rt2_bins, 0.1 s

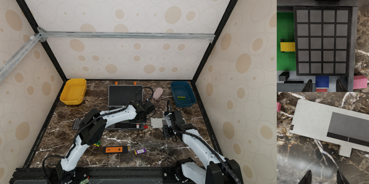R 235 -254 68, 41 12 -91, 26 -97 -1, 37. L 327 -72 38, 35 0 -94, 1 -100 1, 33. Camera -129 -50 875, 65 -2 -76, -1 -100 2

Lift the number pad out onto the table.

0 128 128 128 128 128 128 151 128 128 128 128 128 128 162
